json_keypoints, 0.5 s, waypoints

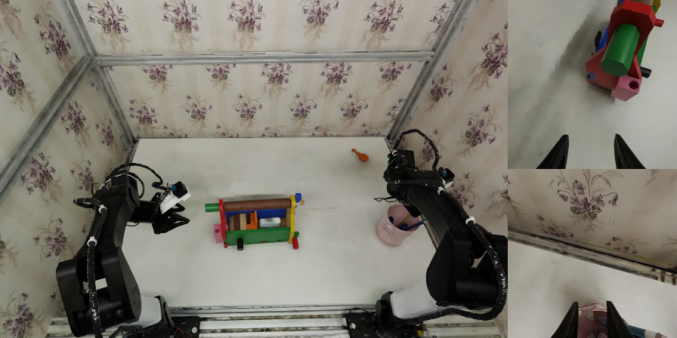R 297 -460 163, 16 -71 -69, -96 -26 5, 26. L 280 262 152, 31 -65 -69, -90 -43 0, 44. Camera -149 59 875, 64 -2 -77, -2 -100 0
{"right": {"points": [278.2, -375.5, 245.4, 319.6, -454.3, 161.6, 275.0, -466.4, 163.7]}, "left": {"points": [243.1, 339.9, 235.0, 251.8, 248.1, 151.9, 309.2, 275.6, 151.8]}}

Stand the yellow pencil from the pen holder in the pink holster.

{"right": {"points": [279.9, -376.4, 249.4, 309.1, -457.3, 165.1, 289.9, -462.7, 166.0]}, "left": {"points": [243.1, 339.8, 234.7, 251.7, 247.9, 151.6, 309.1, 275.4, 151.5]}}
